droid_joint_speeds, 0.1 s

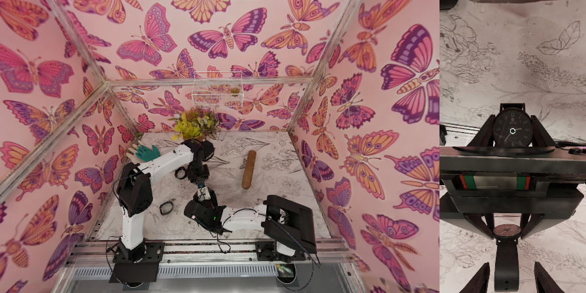R joints 73 99 48 5 50 36, 233 33 109, 86 22 -47, 26 -97 2, 50. L joints -40 120 102 -77 5 -54, 285 53 106, -13 -3 -99, 27 -96 -1, 40. Camera -53 -51 798, 64 0 -77, -1 -100 -1

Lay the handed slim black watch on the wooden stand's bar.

[0.00, 0.00, 0.00, 0.00, 0.00, 0.00, 0.47, 0.00, 0.00, 0.00, 0.00, 0.00, 0.00, 1.00]
